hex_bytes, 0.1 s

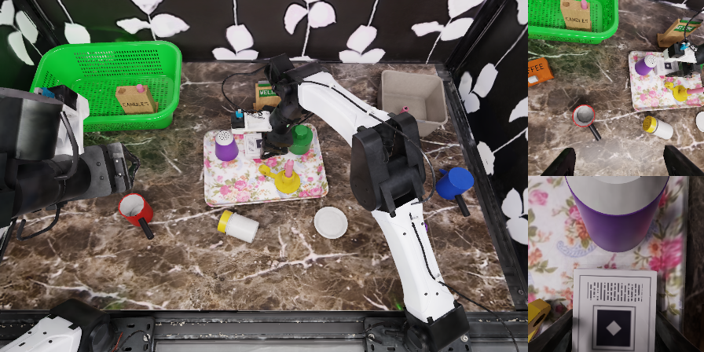R 3 695 444, -42 91 -5, -10 1 99, 64. L -235 444 240, 13 80 58, 98 -20 6, 77. Camera 719, 1 89 45, 100 -1 0

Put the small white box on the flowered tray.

7FC7FD80980080080066C7B77B388281F7A483C21D
